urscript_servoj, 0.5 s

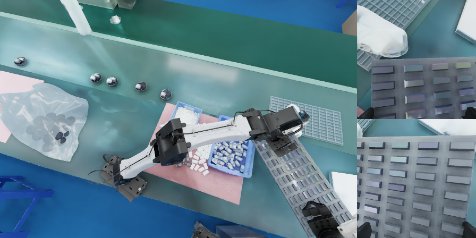R joints -43 76 57 -41 -23 -9, 282 -403 155, 61 -3 -79, -38 -89 -26, 95. L joints -41 135 128 -39 7 -12, 456 -198 160, 44 -54 -71, -60 -77 22, 95. Camera 63 -7 798, 33 24 -91, 59 -81 0
servoj([-0.7461, 1.3223, 1.0017, -0.7208, -0.3981, -0.1514]) # right
rq_move(0) # right
servoj([-0.7161, 2.3591, 2.2389, -0.6845, 0.1239, -0.2025]) # left
rq_move(0) # left

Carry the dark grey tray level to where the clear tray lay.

servoj([-0.7788, 1.3087, 0.9960, -0.7358, -0.4882, -0.1705]) # right
rq_move(1) # right
servoj([-0.7460, 2.3403, 2.2388, -0.6914, 0.1658, -0.1959]) # left
